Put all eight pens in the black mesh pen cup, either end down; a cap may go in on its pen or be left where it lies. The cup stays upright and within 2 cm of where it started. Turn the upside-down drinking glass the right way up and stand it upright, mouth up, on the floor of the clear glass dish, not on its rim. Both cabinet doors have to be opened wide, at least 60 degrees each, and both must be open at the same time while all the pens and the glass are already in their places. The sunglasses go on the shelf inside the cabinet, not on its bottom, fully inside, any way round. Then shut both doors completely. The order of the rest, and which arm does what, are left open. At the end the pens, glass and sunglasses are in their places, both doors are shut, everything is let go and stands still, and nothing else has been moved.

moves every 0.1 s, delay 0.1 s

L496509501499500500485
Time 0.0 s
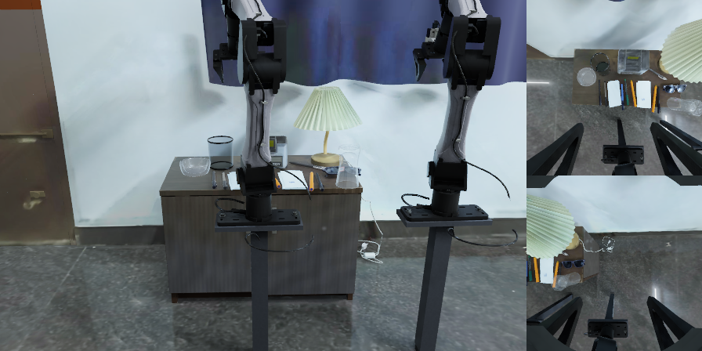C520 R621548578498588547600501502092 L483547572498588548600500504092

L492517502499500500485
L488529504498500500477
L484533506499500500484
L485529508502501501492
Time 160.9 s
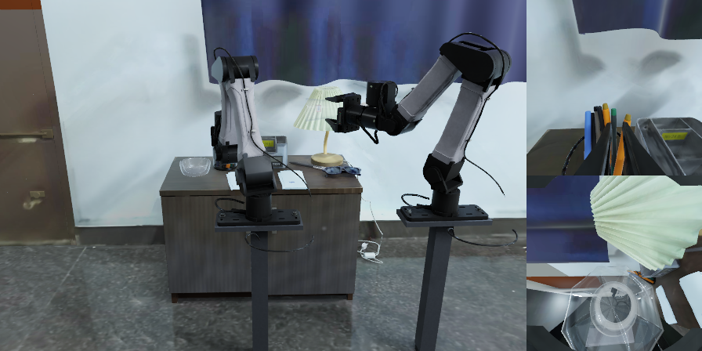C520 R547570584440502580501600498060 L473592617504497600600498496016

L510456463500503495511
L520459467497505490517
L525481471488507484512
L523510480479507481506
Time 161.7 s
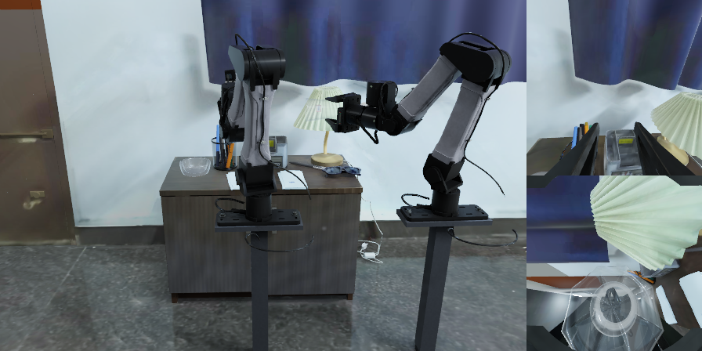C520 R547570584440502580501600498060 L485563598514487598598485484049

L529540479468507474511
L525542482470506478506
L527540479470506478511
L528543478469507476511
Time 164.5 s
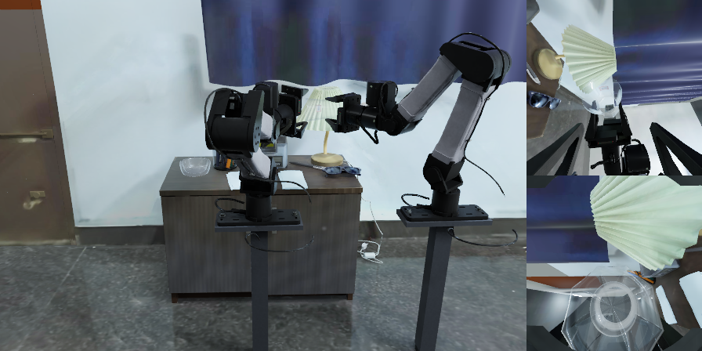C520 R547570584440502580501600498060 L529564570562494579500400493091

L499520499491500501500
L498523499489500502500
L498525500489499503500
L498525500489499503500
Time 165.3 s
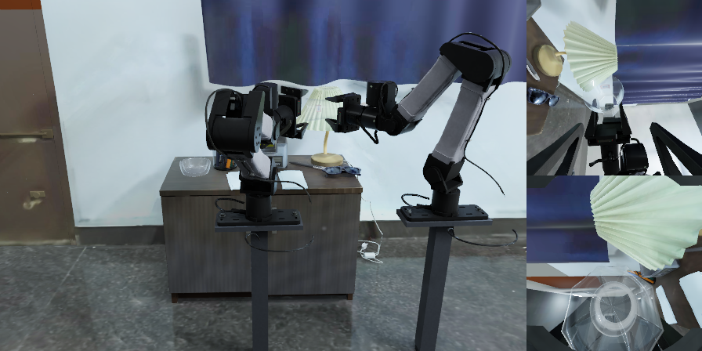C520 R547570584440502580501600498060 L529565570562496578498400496091

L500513500494500502500
L500509500496500502500
L500505500
hold
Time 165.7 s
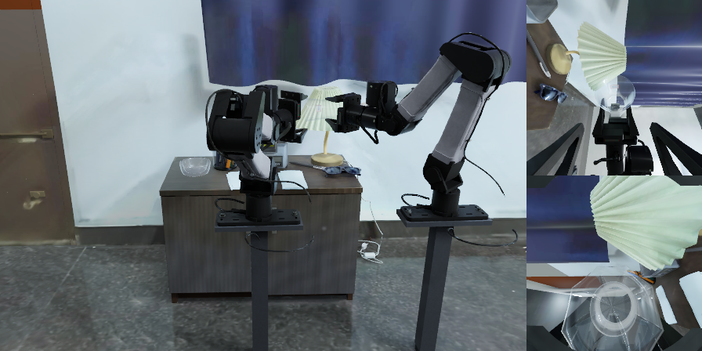C520 R547570584440502580501600498060 L529569570562502579500400502091

L501498500
L501496500
L500496500
L500496501
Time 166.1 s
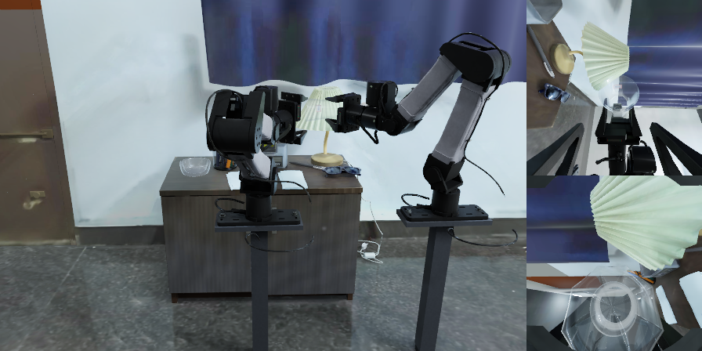C520 R547570584440502580501600498060 L529570569562503579501400503091

L500496500
L500496500
L500496500
L500496500
L500496500
L500497501
L501496504
L502495508
L503492515
L505490521
L508487523503499499500
L511484522505499498500
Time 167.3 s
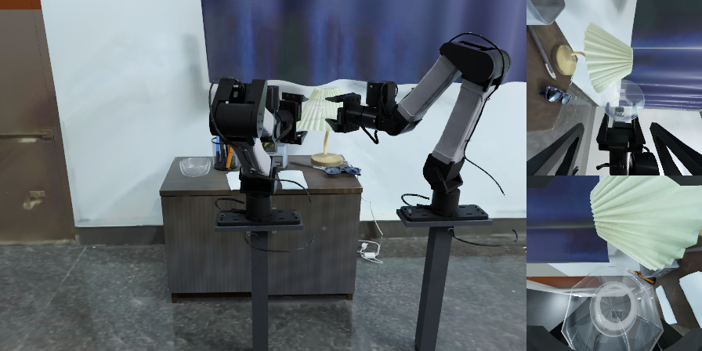C520 R547570584440502580501600498060 L530572573562506578502400506091

L513484522506499498500
L512485522506498498500
L507484517506497498500
L506484515506497498500
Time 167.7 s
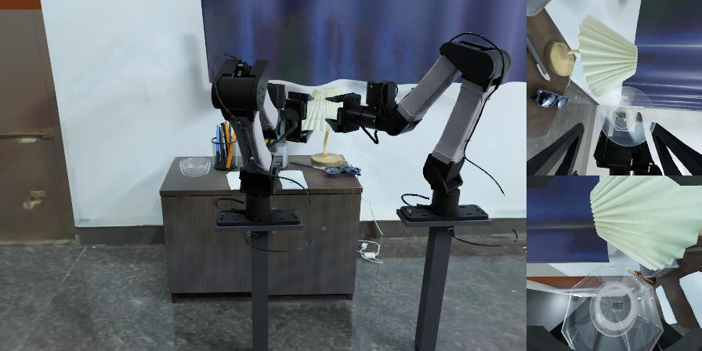C520 R547570584440502580501600498060 L535572579564507577503400507091

L505486515505497498500
L506490516503498498500
L505491513503498498500
L504491512503498498500
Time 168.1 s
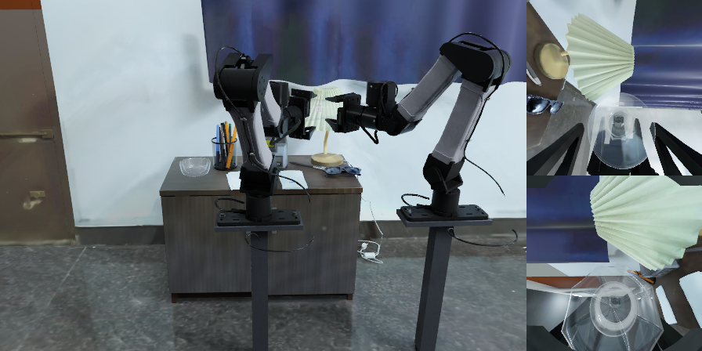C520 R547570584440502580501600498060 L537571582563505577502400504091

L505492511503498498500
L505493511502498498500
L504494510502498498500
L502494509502498498500
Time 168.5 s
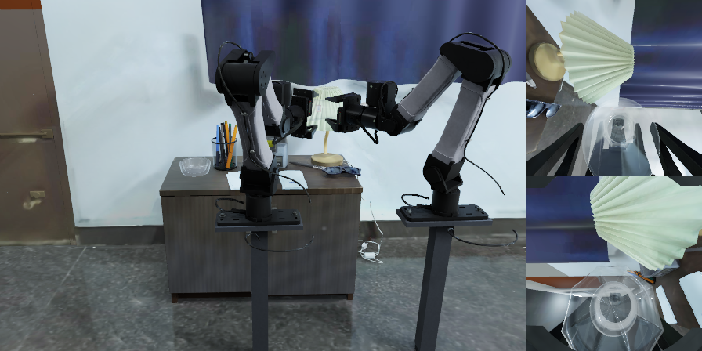C520 R547570584440502580501600498060 L539570584563504577502400504091

L501494507502498498487
L501494506502498499487
L501494505501498499480
L501495505501498499487
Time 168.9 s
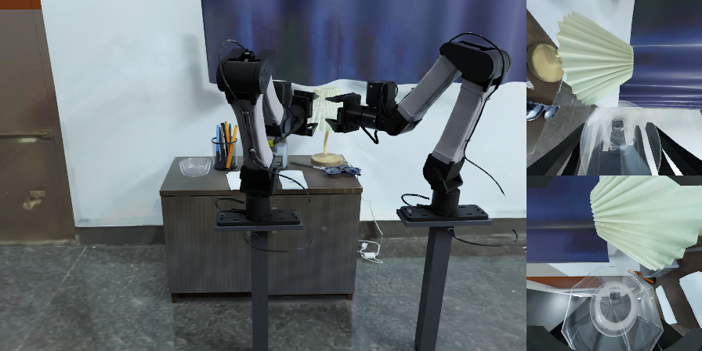C520 R547570584440502580501600498060 L539570585563503578502400503076

L500495505501498499481
L500496504501498499487
L500496504501499499488
L499496503501499499489
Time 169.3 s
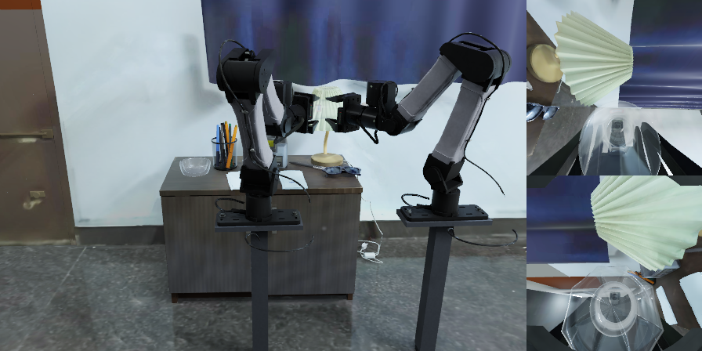C520 R547569584441502581501600498060 L539570585563503578502400503066

L499496503501499499489
R499500498 L498496502
R499500498 L498496502
R498500498 L498496502
R499500498 L499496502
R499500498 L499496502
R499500498 L498496501
R498500498 L498496501
R498500498 L499496501
R498500498 L499496501
R498500498 L499496501
R499501498500498499534 L499496501
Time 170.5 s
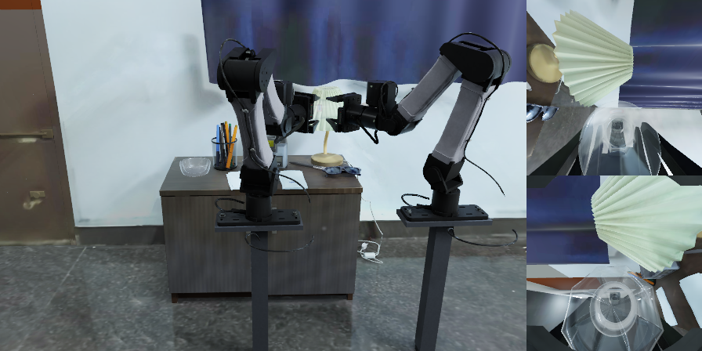C520 R547569584441502581501600498060 L540570586563503578502400503066

R499501498500498499534 L500497500
R500501500500500499522 L501498499
R504503503499503499500 L503501496
R505504502499504499500 L503502495
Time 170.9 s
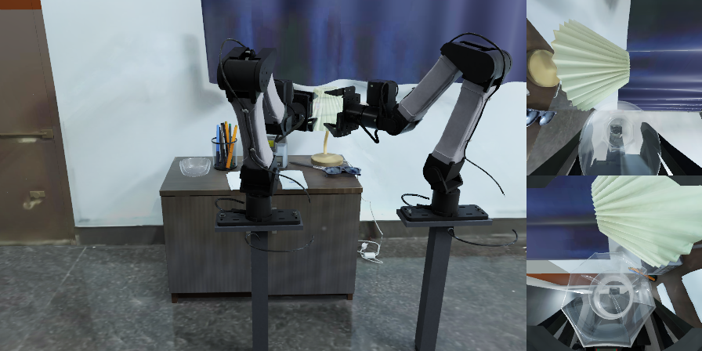C520 R546569583438501578500600499092 L538569587560502580501400502066

R505506500499504499500 L504502495500503500490
R505508491499503499500 L503502496
R507511482499504499500 L503502496
R512513471498505499500 L493502496499502503490
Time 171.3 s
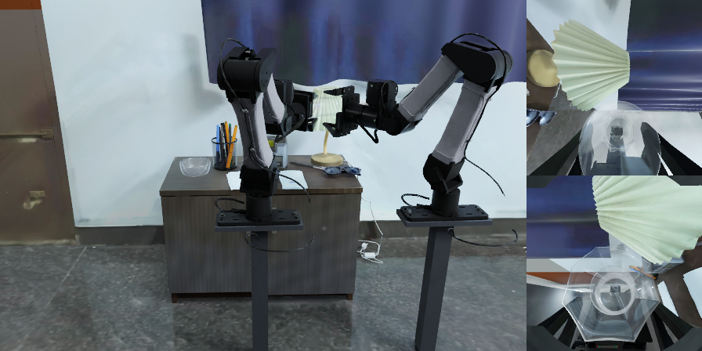C520 R545568581436500577500600499092 L538569587560502580501400502066

R515514465498506498500 L483503495498501507490
R515515473498507496495 L469504495496499513490
R513521483496508493495 L461505494495498518490
R512529492494508489500 L464508494493500519490
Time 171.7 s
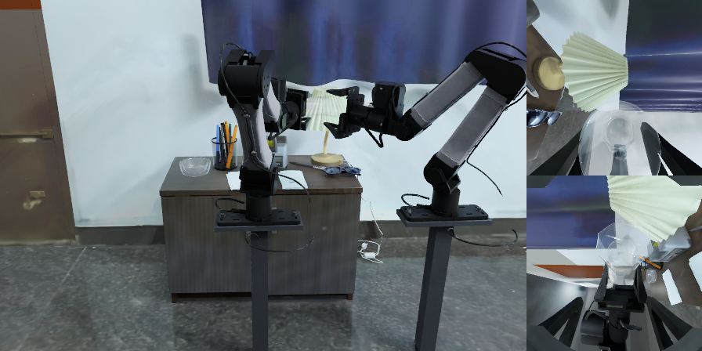C520 R545565568434494575495600503089 L532568587558505581506400502066

R506537496493507484492 L466511492492501520490
R501540498494505479492 L466516490490502521490
R497541501494504477495 L467517488489503521490
R494541500495503476490 L466516487489503521490
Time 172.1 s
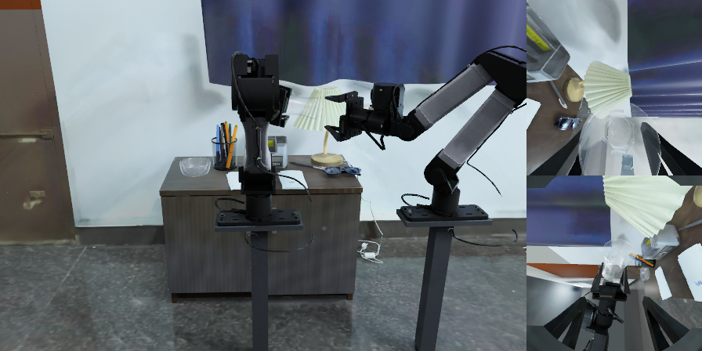C520 R544569564434502575504600501080 L517567587551517584523403506066

R492539500496501476491 L466515486489504520490
R492541498496500476495 L468515485490504519490
R495544497497499475490 L468515485490504519490
R495546494497497475490 L468517485489505519490
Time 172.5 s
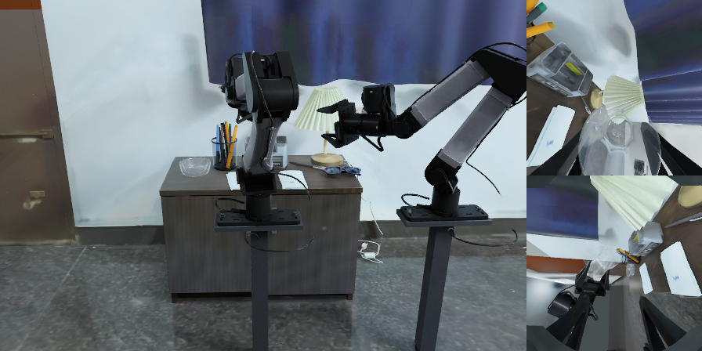C520 R539575562432515572521598500069 L502567587543530585541409512066

R496545493498497476495 L470519486488505517490
R495547491499495476490 L470521487487504517490
R494548490500494476491 L471521487487505517490
R495545491500494478495 L474519488488505515490
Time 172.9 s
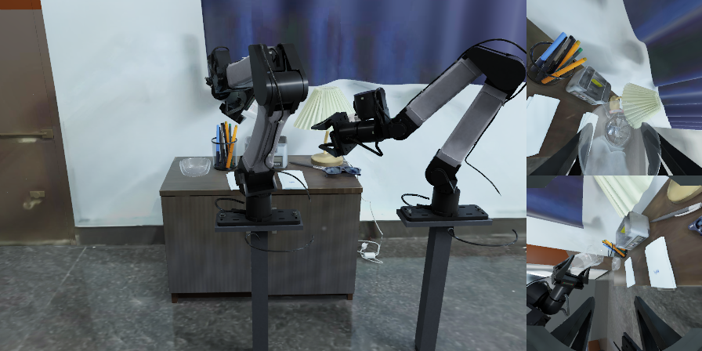C520 R536585559431528567539592502055 L489568586533543584557420518066

R494545491501493478490 L471518489488504516490
R492543492502492478490 L469518489488503517490
R492540493502492480495 L472518490489502515490
R490539493503491481491 L469518490488501516490
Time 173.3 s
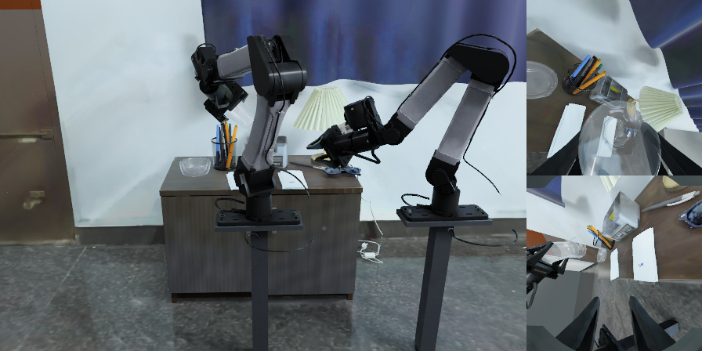C520 R533596556432540561555583507043 L476570586523552582571433522066

R489539492504491481491 L467518490488501517490
R490536493505491483495 L469517491488501515490
R489536493506490484500 L466517492488501516490
R489538494507489485500 L465518492488501517490
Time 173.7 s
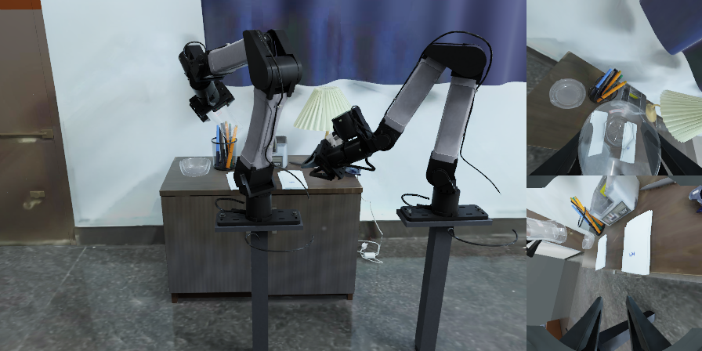C520 R529607552433551554567572516034 L464572587511559580581449527066

R490535495507490487500 L470517493488501515490
R491538494508488488500 L471518496489500515490
R491539494510487490500 L471517501489500517490
R492536495510489491500 L473516502491499515490
